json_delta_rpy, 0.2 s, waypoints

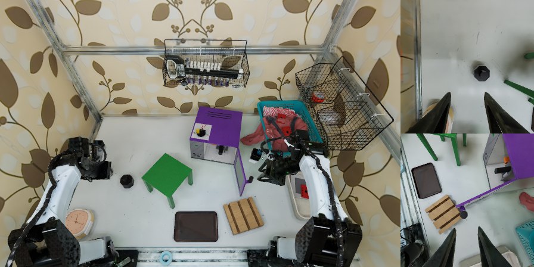R 254 -261 193, 18 52 -84, 94 -35 -1, 35. L 294 361 147, 38 0 -92, 2 -100 1, 55. Camera -123 -40 907, 63 1 -78, 0 -100 -1

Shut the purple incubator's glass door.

{"right": {"position": {"x": -1.4, "y": 1.5, "z": 2.1}, "rotation": {"roll": 0.4, "pitch": -0.2, "yaw": 0.3}, "grip": 0.36}, "left": {"position": {"x": 0.0, "y": 0.0, "z": 0.1}}}
